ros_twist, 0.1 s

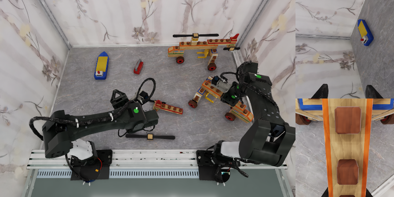R 268 -352 128, 25 7 -96, 76 -64 15, 31. L 229 159 230, 87 43 -25, -17 -22 -96, 49. Camera -127 9 879, 47 2 -88, 1 -100 -2

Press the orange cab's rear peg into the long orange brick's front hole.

right_twist: {linear: {x: 0.000, y: 0.000, z: 0.000}, angular: {x: 0.02, y: -0.03, z: -0.03}}
right_gripper: {position: 0.000}
left_twist: {linear: {x: 0.000, y: 0.000, z: 0.000}, angular: {x: 0.00, y: 0.00, z: 0.00}}
left_gripper: {position: 0.049}
